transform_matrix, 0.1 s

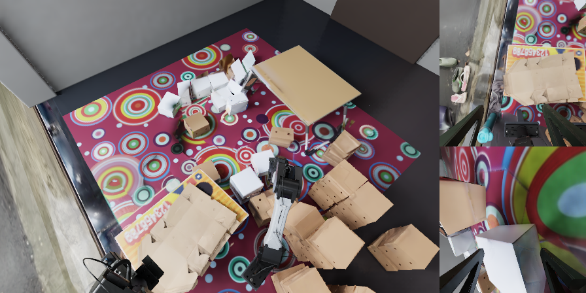R 256 -594 62, 34 -56 -75, -50 57 -65, 90. L 269 196 506, 47 2 -88, 2 -100 -2, 92. Camera 85 36 1260, 35 -37 -86, -72 -69 0
right matrix: -0.798 -0.495 0.344 0.256 -0.598 0.573 -0.561 -0.594 0.080 -0.653 -0.753 0.062; gripper: 0.090
left matrix: 0.880 0.015 0.474 0.269 0.005 -1.000 0.024 0.196 0.475 -0.019 -0.880 0.506; gripper: 0.092

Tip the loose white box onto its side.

right matrix: -0.790 -0.521 0.323 0.255 -0.605 0.575 -0.551 -0.593 0.101 -0.631 -0.769 0.038
left matrix: 0.880 0.015 0.475 0.269 0.005 -1.000 0.023 0.196 0.475 -0.018 -0.880 0.506
